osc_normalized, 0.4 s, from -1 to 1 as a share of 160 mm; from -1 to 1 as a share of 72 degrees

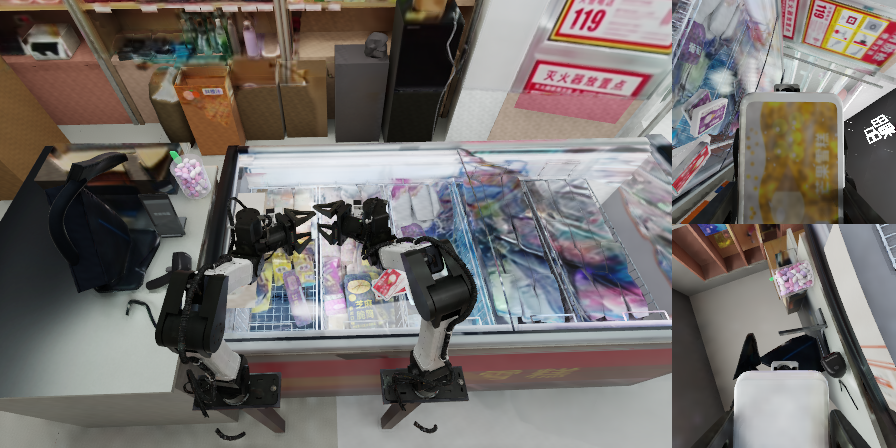R 405 25 176, 47 87 -16, -33 1 -94, 60. L 374 40 185, 48 -86 -17, 34 0 94, 63. Camera -182 -7 991, 57 -2 -82, -3 -100 0

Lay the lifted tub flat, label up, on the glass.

[-0.001, 0.000, -0.006, -0.002, 0.001, 0.000, -0.28, 0.002, 0.000, 0.002, 0.001, -0.003, 0.000, -0.22]
